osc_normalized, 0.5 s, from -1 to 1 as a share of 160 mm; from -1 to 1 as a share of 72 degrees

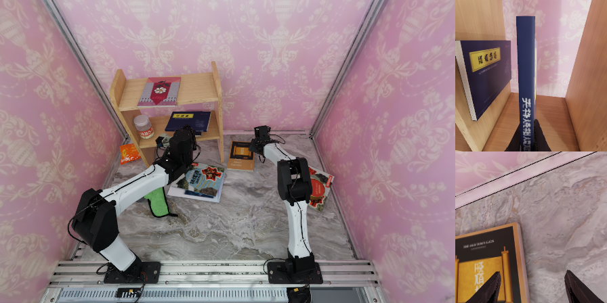R 584 -224 57, 64 -4 -77, -27 -94 -18, 64. L 478 114 314, 99 9 -12, 12 5 99, 11. Camera -123 -57 885, 64 0 -77, 0 -100 0

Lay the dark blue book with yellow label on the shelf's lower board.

[0.493, 0.429, -0.136, -0.138, -0.162, 0.150, -0.27, 0.414, 0.058, -0.217, 0.007, 0.023, 0.055, 1.00]
